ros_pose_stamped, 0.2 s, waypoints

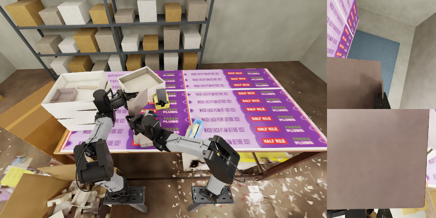R 303 203 295, 61 79 -8, -18 4 -98, 0. L 422 161 351, 56 -83 2, 25 19 95, 1. Camera -125 6 860, 65 2 -76, 0 -100 -2
right_pose: {position: {x: 0.3028, y: 0.2030, z: 0.2950}, orientation: {x: -0.673, y: 0.294, z: -0.167, w: 0.658}}
right_gripper: {position: 0.0000}
left_pose: {position: {x: 0.4222, y: 0.1615, z: 0.3512}, orientation: {x: 0.630, y: 0.307, z: 0.096, w: 0.707}}
left_gripper: {position: 0.0009}

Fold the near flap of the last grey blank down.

right_pose: {position: {x: 0.2933, y: 0.1687, z: 0.3013}, orientation: {x: -0.669, y: 0.281, z: -0.145, w: 0.673}}
left_pose: {position: {x: 0.4221, y: 0.1614, z: 0.3512}, orientation: {x: 0.630, y: 0.308, z: 0.095, w: 0.707}}
left_gripper: {position: 0.0000}
